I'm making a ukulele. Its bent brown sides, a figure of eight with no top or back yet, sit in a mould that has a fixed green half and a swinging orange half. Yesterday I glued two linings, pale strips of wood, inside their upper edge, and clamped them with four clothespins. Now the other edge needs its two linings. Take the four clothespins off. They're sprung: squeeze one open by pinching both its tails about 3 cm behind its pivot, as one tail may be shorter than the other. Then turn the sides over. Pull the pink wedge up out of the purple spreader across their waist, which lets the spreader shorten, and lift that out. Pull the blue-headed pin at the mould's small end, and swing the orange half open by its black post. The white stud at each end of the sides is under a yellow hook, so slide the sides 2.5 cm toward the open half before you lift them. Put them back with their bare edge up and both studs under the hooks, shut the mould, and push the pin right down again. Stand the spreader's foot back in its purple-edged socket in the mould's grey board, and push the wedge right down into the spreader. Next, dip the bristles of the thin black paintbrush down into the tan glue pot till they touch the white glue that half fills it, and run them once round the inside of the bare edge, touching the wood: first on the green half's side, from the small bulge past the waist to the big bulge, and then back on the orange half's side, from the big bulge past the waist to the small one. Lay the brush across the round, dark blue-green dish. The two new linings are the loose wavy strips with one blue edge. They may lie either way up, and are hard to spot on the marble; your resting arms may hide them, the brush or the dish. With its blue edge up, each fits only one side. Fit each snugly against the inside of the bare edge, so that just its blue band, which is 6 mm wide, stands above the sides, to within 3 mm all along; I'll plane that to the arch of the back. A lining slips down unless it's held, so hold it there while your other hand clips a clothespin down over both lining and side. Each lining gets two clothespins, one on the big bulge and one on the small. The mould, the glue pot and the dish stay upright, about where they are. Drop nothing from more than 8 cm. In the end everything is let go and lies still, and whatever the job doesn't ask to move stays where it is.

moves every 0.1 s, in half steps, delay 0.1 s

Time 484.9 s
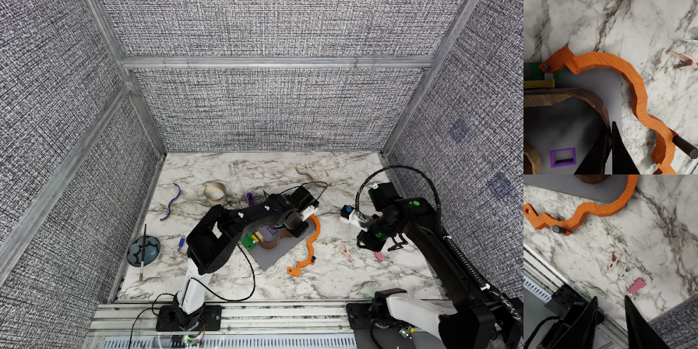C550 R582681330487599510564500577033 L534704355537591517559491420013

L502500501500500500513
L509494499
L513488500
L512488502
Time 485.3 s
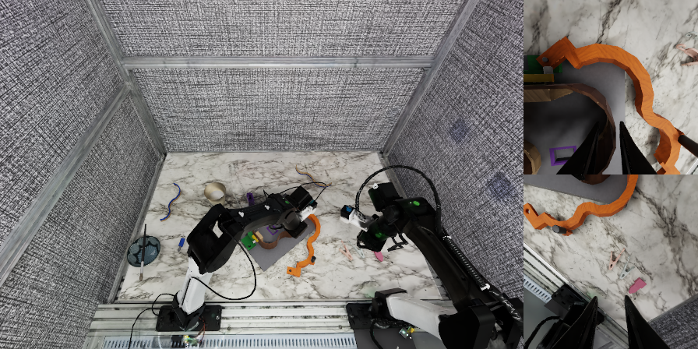C550 R582681330487599510564500577033 L533705355535592516560491420025

L512490502
L509490503
L496464499
L483436494
L482434492
R473512499501490503500 L488440492
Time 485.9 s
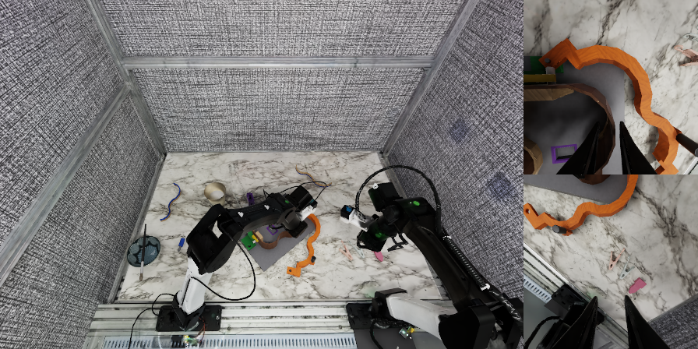C550 R582681330487599510564500577033 L532702354536592516560491420025

R444524498503480503500 L491460495
R434528496502476505500 L489480494
R433528498504480506500 L461478502498496506514
R434526503504484506500 L435470511496490511514
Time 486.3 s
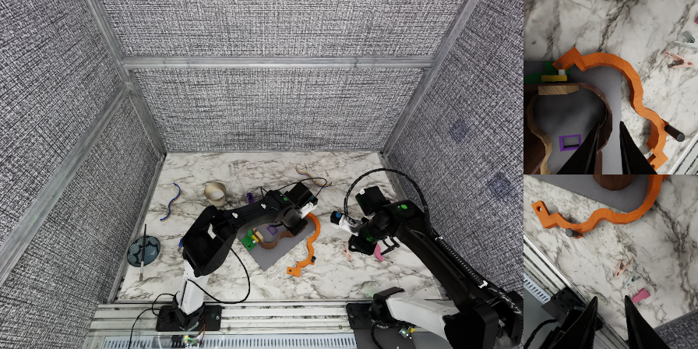C550 R573685328485598509552500585033 L532699354536592517560491420031

R430530501504482508500 L413460521497484514508
R448522503502488505500 L429464516499488510500
R449520500502490507500 L428470511498488512500
R444522498502488507500 L423478508495488513500
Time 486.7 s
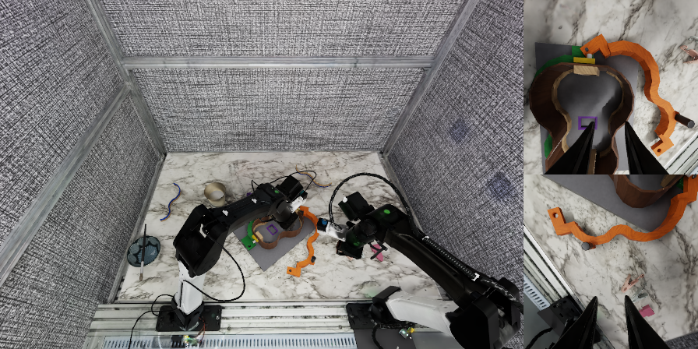C550 R564688328482598509543500590033 L521695358530594518567493426039

R432528489502482507500 L408482511495486515500
R448524493500488506500 L425482510496488511500
R448522493502488507500 L420486504495488513500
R442522491502488507500 L417492497493488514500
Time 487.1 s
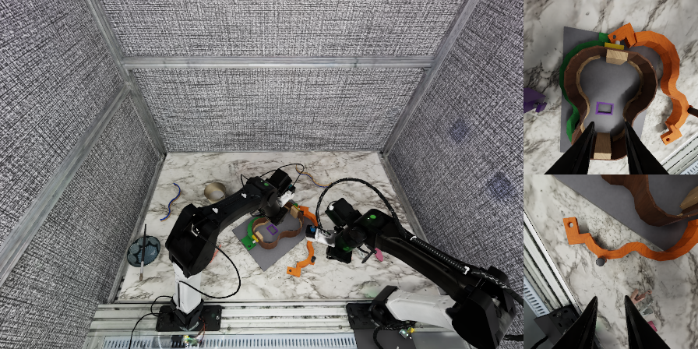C550 R556692325479598507533500594033 L510692361523595519573495432039

R432528483502482507500 L404496497490486518500
R449522489500488506500 L417498495491488514500
R470512500500496506500 L415502490488488515500
R485504506 L412504485488488515500
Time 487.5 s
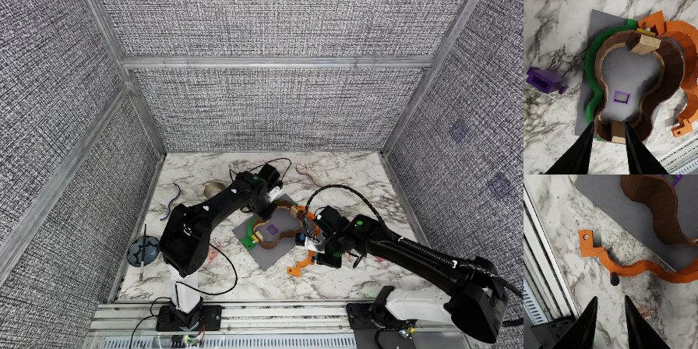C550 R548695322477597506523500597033 L499691363517597517578497438039

R492502506 L400504485486486516500
R495504502 L419502485488490515500
R497504501 L417502482487490514500
R497504501 L415506477487490514500
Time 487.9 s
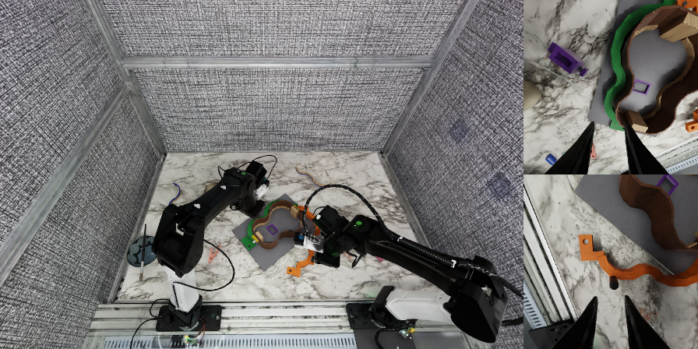C550 R547695323476597506524500597033 L487691364510598514583499445039

L402506477485486514500
L419504478487488513500
L422504475485490512500
L419506472483490513500
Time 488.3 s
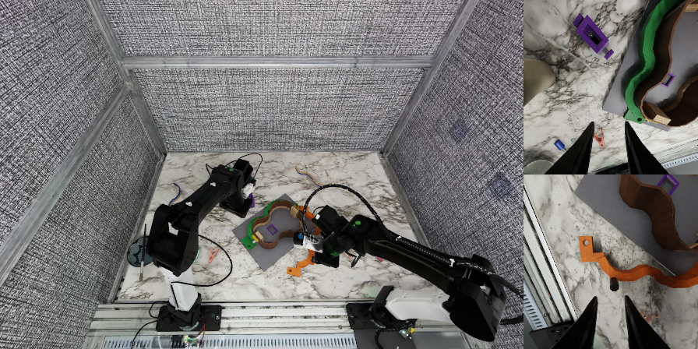C550 R546696323475597506524501597033 L475691364505599510588501452039

L405508468481488512500
L419506470483490511500
L421508465482490511500
L422508463482490511500
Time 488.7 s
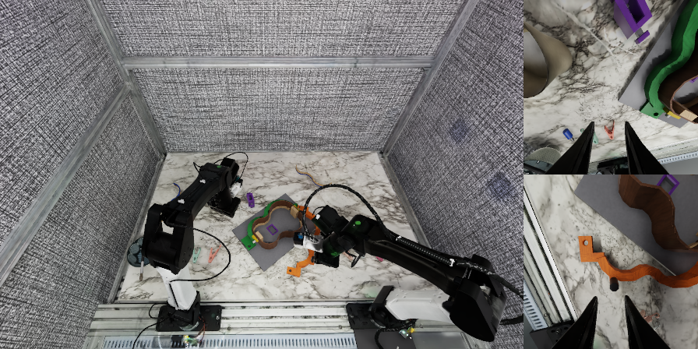C550 R546696323475597506525501597033 L463692364500600505591502459039

L411510459480488510500
L426508462482490509500
L425510459480490508500
L426512458478490507500
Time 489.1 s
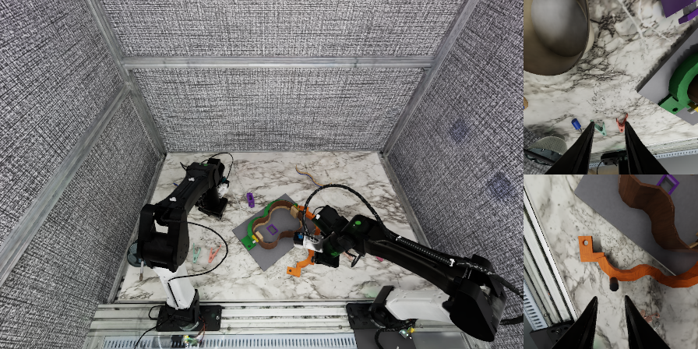C550 R546696323475597506525501597033 L451693362497600500594503466039

L415516452474488508500
L431516455477490507500
L432522451475492506500
L432530447471492505500
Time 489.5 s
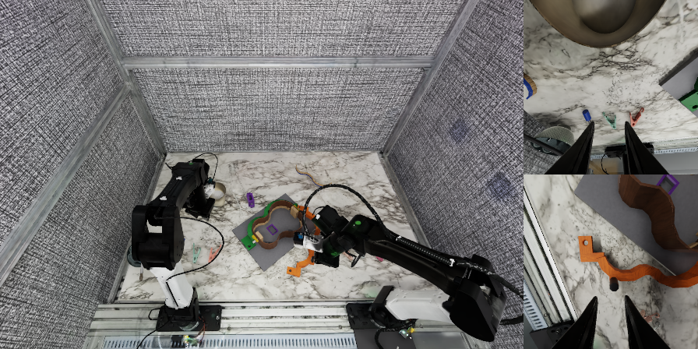C550 R546696323475597506525501597033 L439693360495600495596504474039

L426534445469490504500
L435534448470490502500
L449534451472494501500
L461532453473496499500
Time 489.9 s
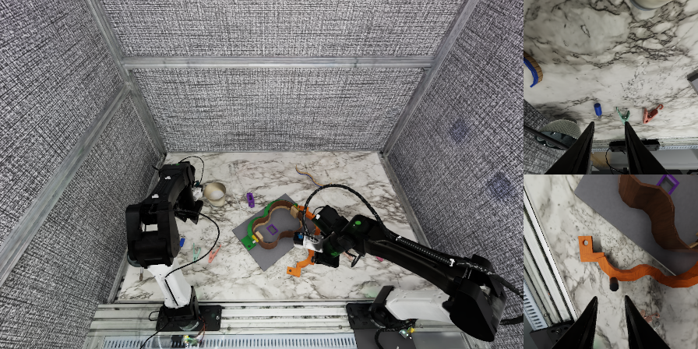C550 R546696323475597506525501597033 L429696357494599488598504481039

L466532452475496500500
L469532454475496498500
L477528456477498499500
L482526460480498497500
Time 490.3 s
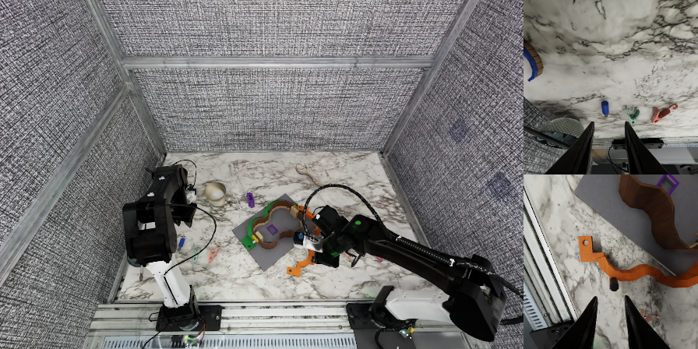C550 R546696323475597506525501597033 L423699355494598483599503484039

L486524461480498497500
L485524463480498497500
L485524463480498497500
L485524463480498497500
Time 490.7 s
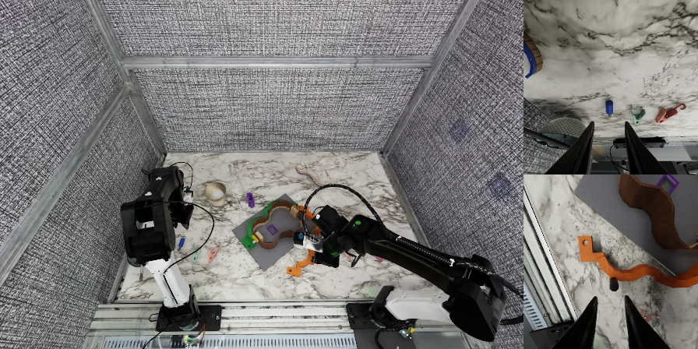C550 R546696323475597506525501597033 L421700353495598480599502486039

L490518467482500498500
L496516469484500499500
L502514471484502499500
L502512471486502497500
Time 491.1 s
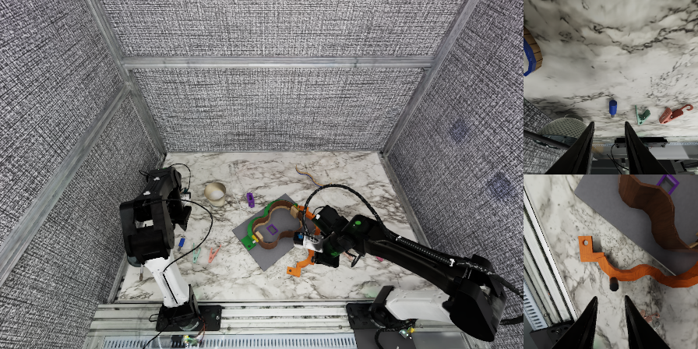C550 R546696323475597506525501597033 L419701353495598479599503486039

L503512472486502497500
L503512472486502497500
L503512473486500497500
L501508477488500498500
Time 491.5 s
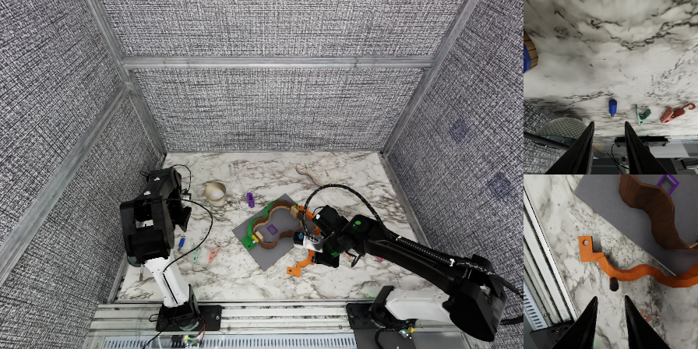C550 R546696323475597506525501597033 L419702351495597476599502485039

L501504485492500499500
L501500492
hold
hold
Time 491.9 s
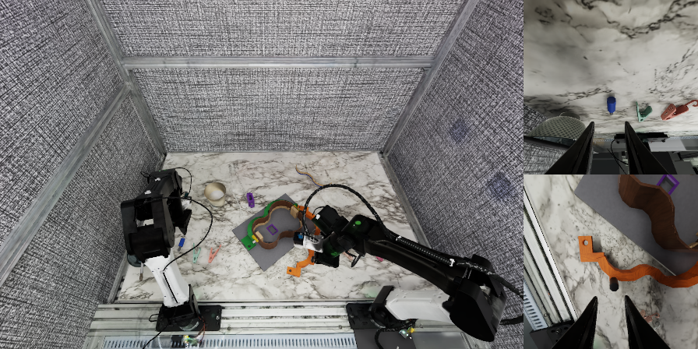C550 R546696323475597506525501597033 L419703349495596473599501485039

hold
hold
R498528506501498498500
R496554511501494498500
R492564512
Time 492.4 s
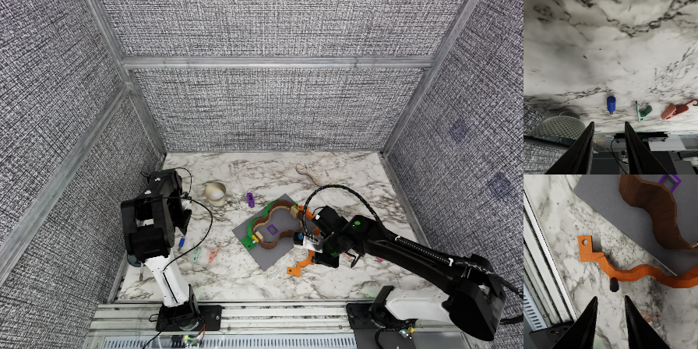C550 R547700323477597504525502597033 L419703349495596473599501485039

R484554516503494503500
R477522518508494507500
R479504518508496509500
R483494513508496507500
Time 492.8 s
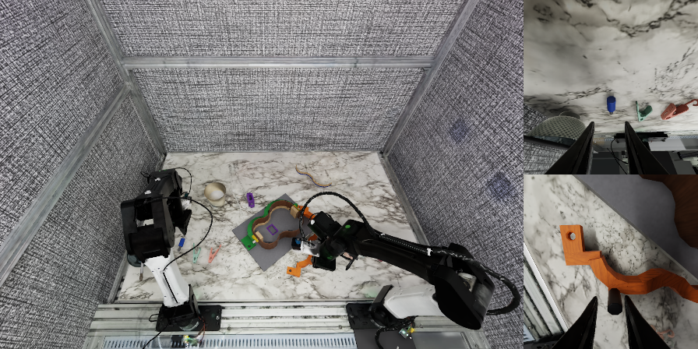C550 R547707324478598503524502597033 L419703349495596472599501485039

R487494508504496506500
R490496505503496503500
R492496504
R493496502503496503495
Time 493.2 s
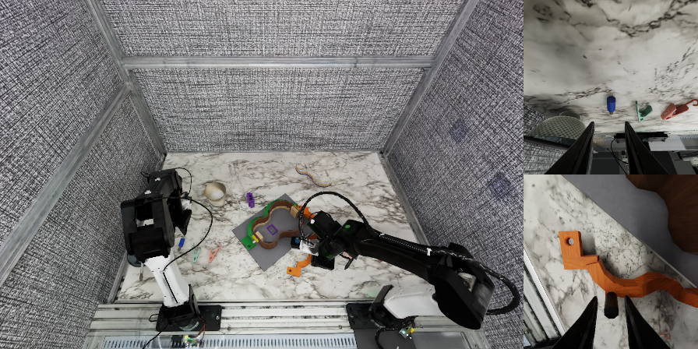C550 R546707324477597504523501597033 L419703349495596472599501485039

R493496502501498503495
R494498500501498503491
R496498501501500503491
R498498499500500500491
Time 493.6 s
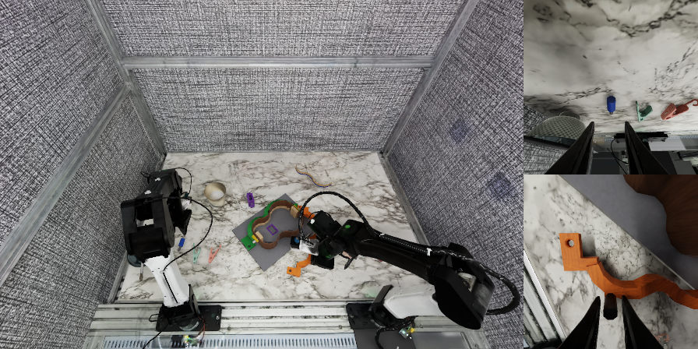C550 R545707325476597505523501597022 L419703349495596472599501485039

R500498500500500500491
R500498500500500500491
R500498500500500500492
R500498500500500500493
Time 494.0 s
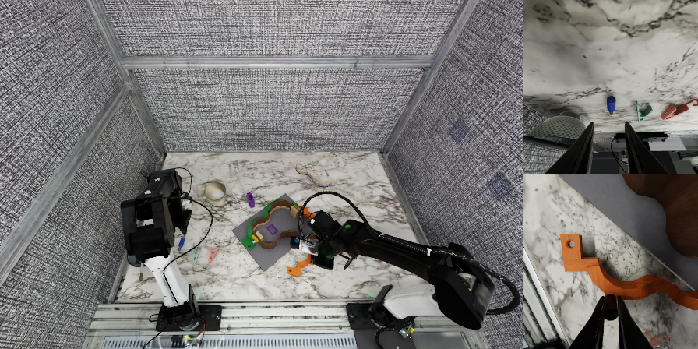C550 R545707325476597505523501597015 L419703349495596472599501485039

R502498501500500500495
R502498501500500500495
R470498500500516500506
R439498498500530500500
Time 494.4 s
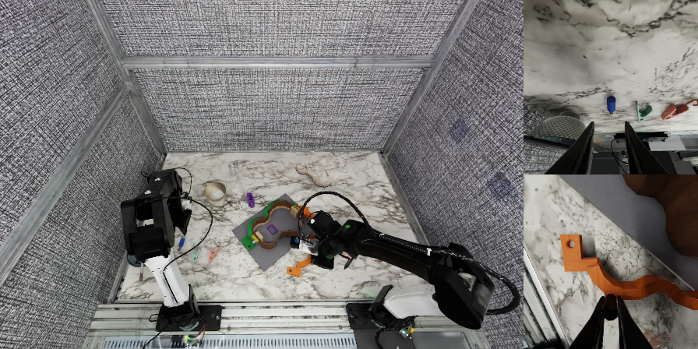C550 R545707325476597505523501597015 L419703349495596472599501485039

R442498501500530500500
R434498507502538501500
R427498511501542503500
R437498510501536503500
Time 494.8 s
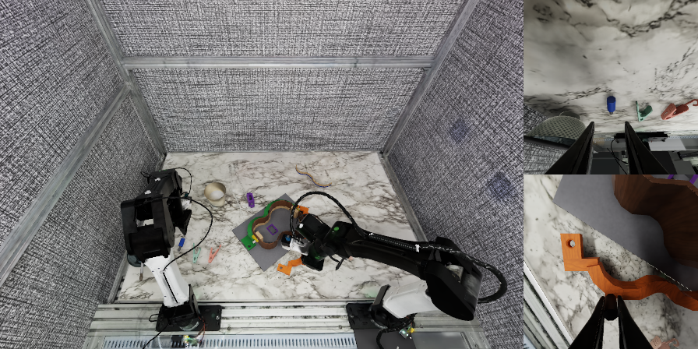C550 R535707325478597509538501592015 L419703349495596472599501485039

R433498517501540503500
R425498521501544503500
R436498520501538503500
R438496525503540503500
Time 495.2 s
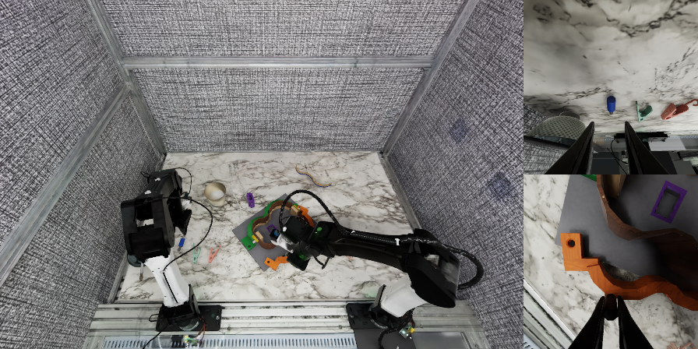C550 R524707326480597512554501584015 L419703349495596472599501485039

R445496525503536503500
R440496528503538503500
R456498523503530503500
R465498522503526503500
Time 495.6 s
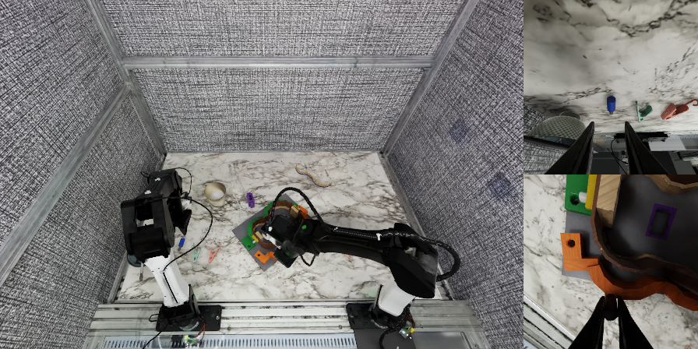C550 R517707329482597515566501576015 L419703349495596472599501485039

R468498521503524503500
R468496521503524503500
R472498520503522503500
R475498519503520503500
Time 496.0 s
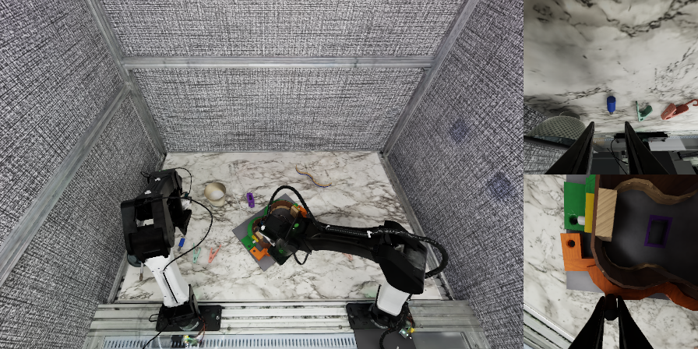C550 R513707330483597516571501570015 L419703349495596472599501485039

R476496519504518501500
R476496519504518501500
R478496520504518501500
R481496519504516501500
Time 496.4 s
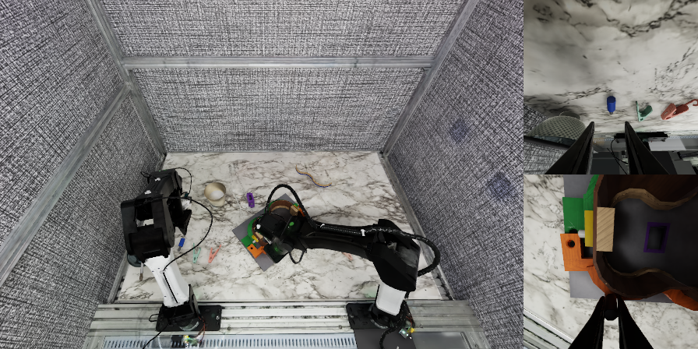C550 R510707332484597517575501566015 L419703349495596472599501485039

R484496516504514501500
R489496513504512501500
R492498510504510501500
R494496511504508501500
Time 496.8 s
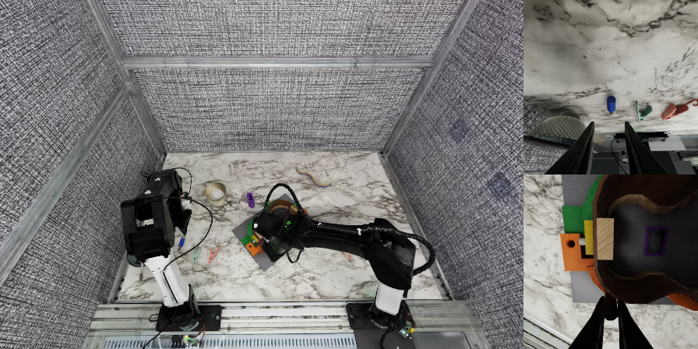C550 R509707333484597517576501565015 L419703349495596472599501485039

R494496511504508501500
R492496510504508501500
R494498511504508501500
R495498509504506501500
R497498508
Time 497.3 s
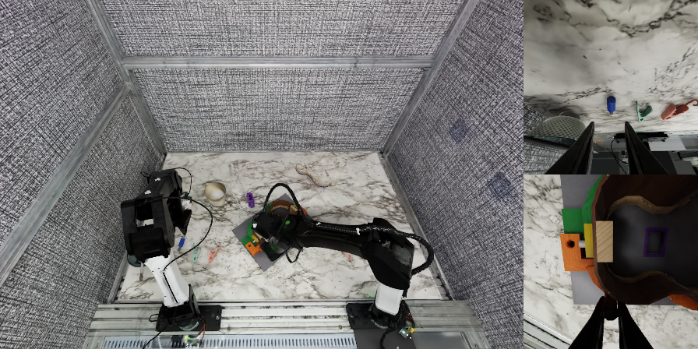C550 R509707333485597518577501563015 L419703349495596473599501485039

R497498508
R498498506
R498498506
R500498506
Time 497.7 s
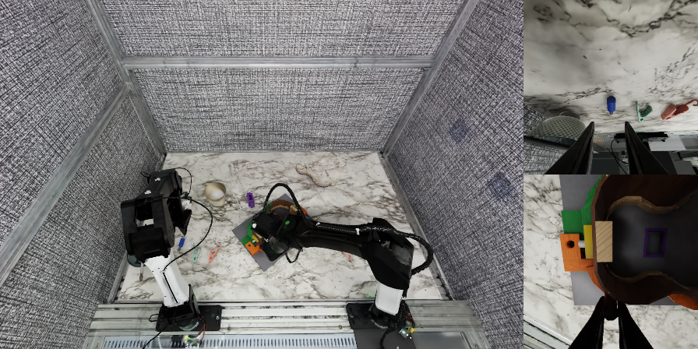C550 R509707333485597518578501563015 L419703349495596473599501485039

R500498506
R499498504
hold
hold
R499498504
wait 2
R499498502500500500517 L501528496503498499500
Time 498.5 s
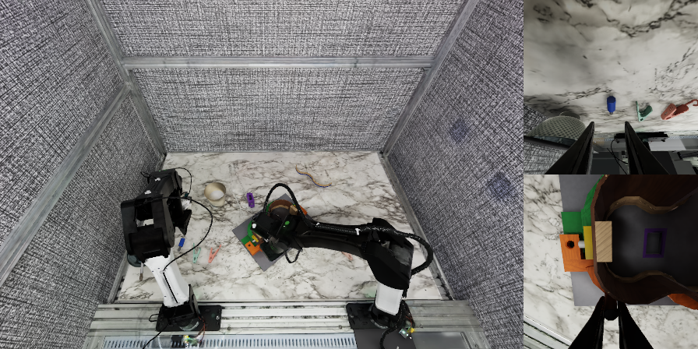C550 R508707333485597519578501562015 L419703349495596473599501485039

R499498502500500500517 L501558490
R501500498498498499511 L502560488501496498500
R503506491496496499500 L500556494
R505506491496496499500 L495548502506496500500
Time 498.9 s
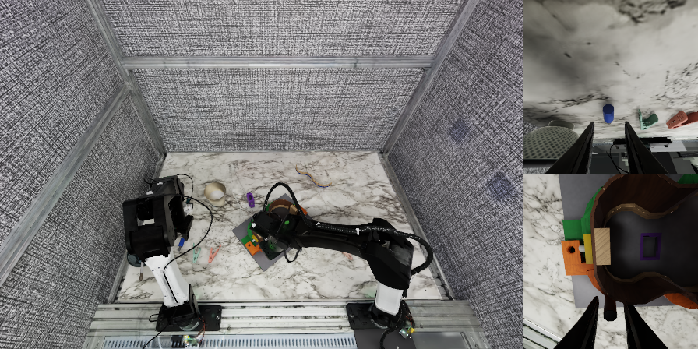C550 R508706334484596521580500561031 L420711346496596471599500485039

R509476486496496499500 L495532502506496500500
R513448479496496499500 L497520503
R513444479 L498508506
R512450483 L499504502
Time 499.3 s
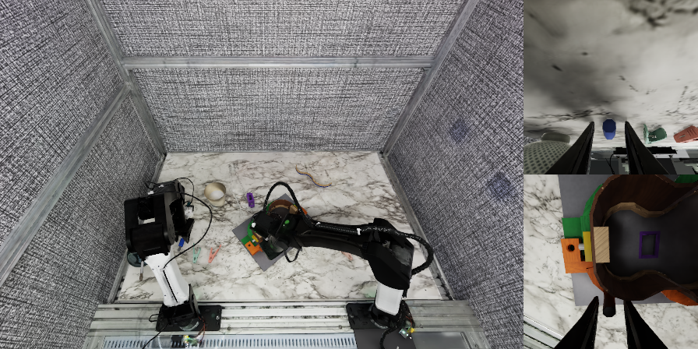C550 R508702334485597521580500561031 L420714347495596473599501486039

R512470485
R539480497492500491519 L499502496
R564474511492506487519 L499502496
R582464520491508484510
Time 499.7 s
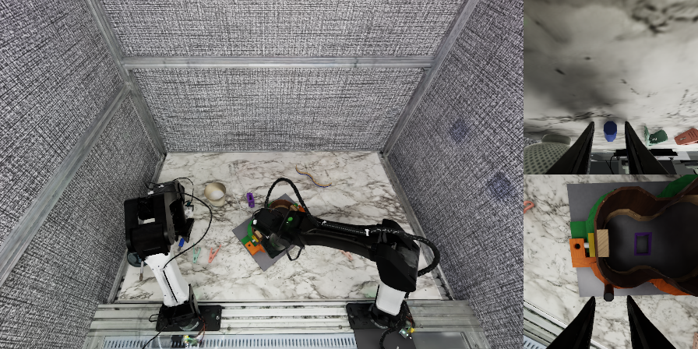C550 R511700334486597520580499560049 L419715347495596473599501486039

R568464517494506487500
R572468512492504487500 L502498501500500500461
R580476508491504484500 L502498501500500500461
R595478514487506483500 L500498500500500500482
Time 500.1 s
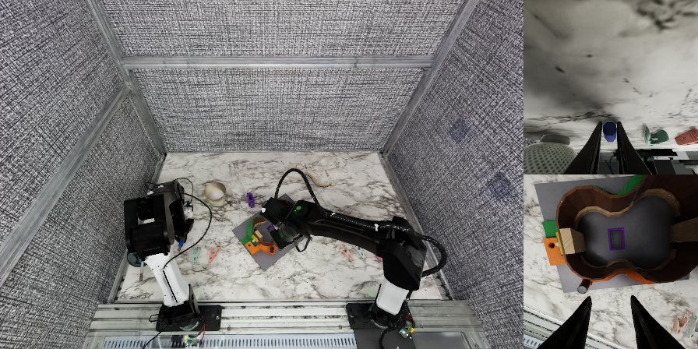C550 R520696339493598519584496555049 L419715346496596473599501487015

R580480508490504486500 L500498500500500500486
R579482504488504485500 L500498500500500500486
R583486499486502485500 L500498500500500500486
R597488502482504483500
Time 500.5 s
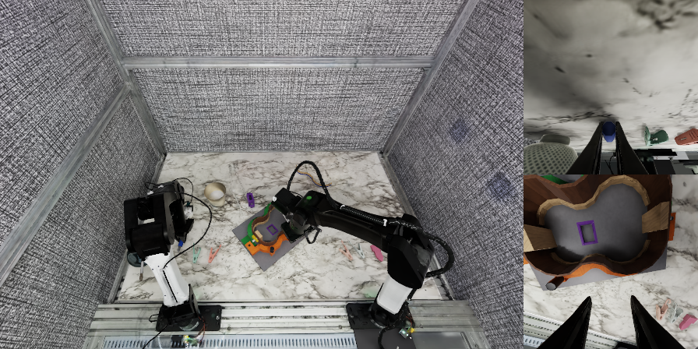C550 R531694344500599516586492550049 L419715346496596473599501487015

R581488498485504488500
R582490490483504488500 L508472501503502497490
R586494485481502487500 L514446503506502494490
R598496485477504486500 L520422503510504491490
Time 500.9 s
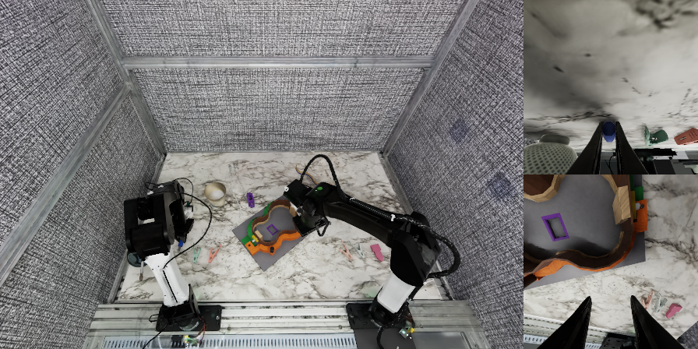C550 R542693348505599512589490545049 L420714346497596472599499487015

R582500482480504489500 L516426508513504492490
R582502475479502488500 L526438511517508489490
R586504472476502490500 L536456506518512483490
R598502472474504489500 L546462507522514478490
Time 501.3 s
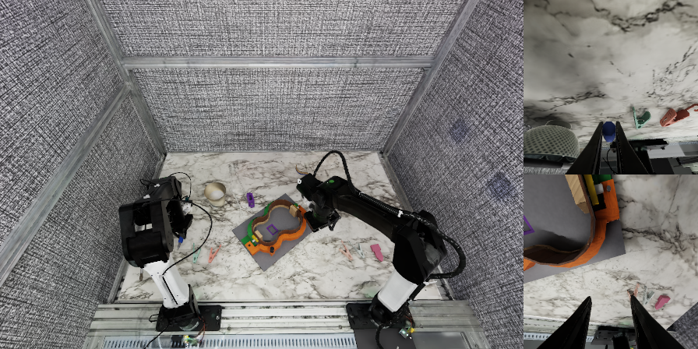C550 R554693350510599506591488540049 L422706347501598479599496487015

R581502473475504492500 L538470507518512483490
R579502468475502493500 L542474508521514482490
R580504464472502495500 L545478511524516481490
R593508462470504494500 L549476511527518477490
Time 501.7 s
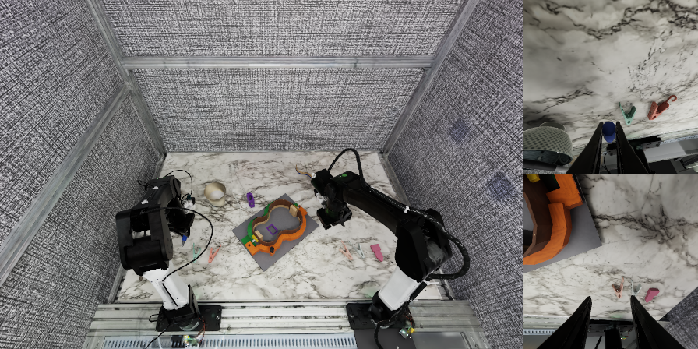C550 R566694352514599499593488536049 L427703347510599486598488483015

R574506462474504495500 L539476516525516483490
R570508456472502497500 L540476520527516484490
R574510456469502498500 L544478519529518483490
R588516454465506498500 L549476517531520479490
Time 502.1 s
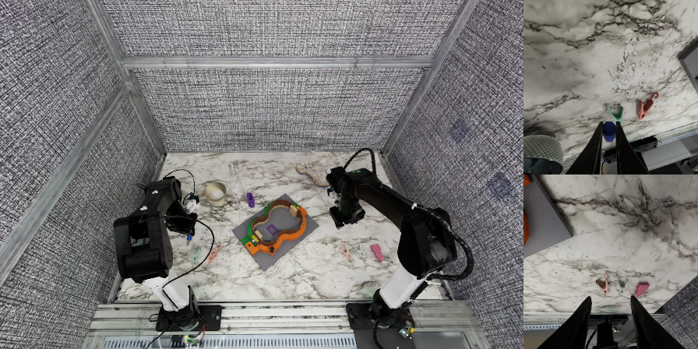C550 R578694352515598492594488531049 L433701347517598494596482477015

R571514454468504500500 L538476517527516484490
R564522450466502501500 L540476520529518483490
R567526447465502505500 L545478517529518483490
R578530444460506505500 L550476515532520479490
